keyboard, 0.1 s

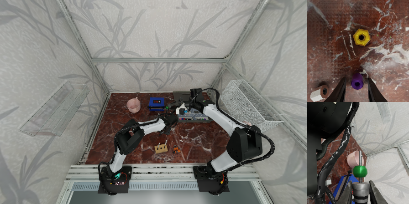R 110 540 402, -96 26 7, -19 -83 53, 24. L 78 782 329, 6 97 23, 96 1 -29, 33. Camera 798, -1 77 63, 100 1 0

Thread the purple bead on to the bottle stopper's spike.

R> x24 L> x33
